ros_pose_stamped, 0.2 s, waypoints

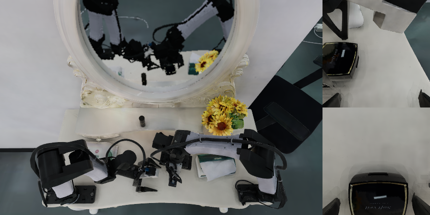R 117 -37 28, -13 3 -99, 19 98 1, 87. L 61 45 28, -18 -87 -46, -98 19 4, 92. Camera -91 37 928, 49 -2 -87, -1 -100 1
right_pose: {position: {x: 0.1170, y: -0.0372, z: 0.0279}, orientation: {x: -0.094, y: -0.993, z: -0.010, w: 0.066}}
right_gripper: {position: 0.0873}
left_pose: {position: {x: 0.0609, y: 0.0446, z: 0.0278}, orientation: {x: 0.552, y: -0.652, z: 0.319, w: 0.410}}
left_gripper: {position: 0.0916}

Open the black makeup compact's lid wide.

right_pose: {position: {x: 0.1172, y: -0.0368, z: 0.0280}, orientation: {x: -0.094, y: -0.993, z: -0.011, w: 0.066}}
right_gripper: {position: 0.0475}
left_pose: {position: {x: 0.0604, y: 0.0399, z: 0.0241}, orientation: {x: 0.555, y: -0.651, z: 0.318, w: 0.409}}
left_gripper: {position: 0.0918}
